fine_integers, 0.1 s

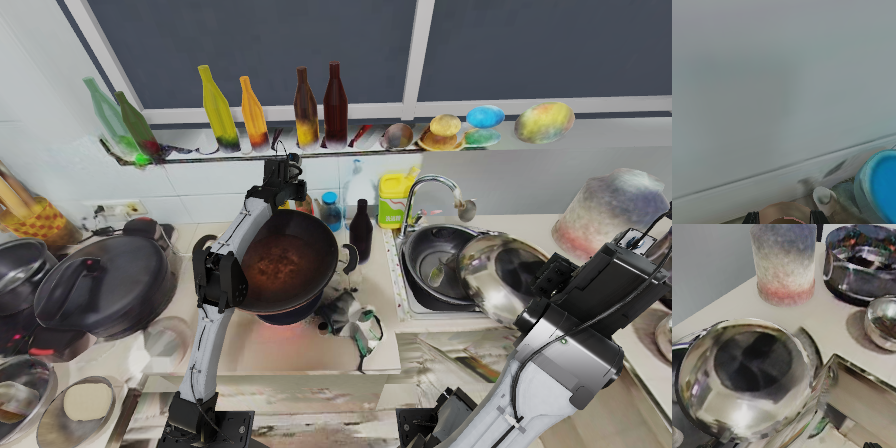R 144 -453 399, 57 -70 -43, -77 -64 1, 69. L 657 84 207, 82 -28 -51, -30 -95 4, 25. Camera -104 -49 812, 69 1 -72, -1 -100 -3
14409,-45329,39851,21081,-9881,13258,6910,65696,8363,20698,25549,-3607,14462,2484

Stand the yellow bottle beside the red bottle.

14426,-45316,39851,21106,-9856,13257,6952,66013,8051,19523,25708,-3767,14754,1147
